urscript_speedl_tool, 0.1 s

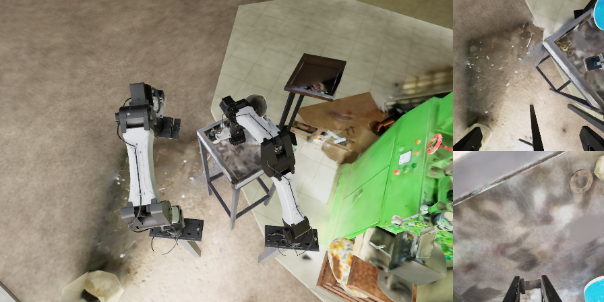R 45 925 577, -1 100 4, -17 -4 98, 20. L -213 687 478, 5 88 46, 100 -1 -9, 95. Camera 988, 1 87 50, 100 -1 0

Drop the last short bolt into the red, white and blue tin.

speedl(in_tool([-0.001, -0.003, 0.003, 0.03, -0.01, 0.00]), a=5) # right
rq_move(210) # right
speedl(in_tool([0.000, 0.000, 0.000, 0.00, 0.00, 0.00]), a=5) # left
rq_move(0) # left
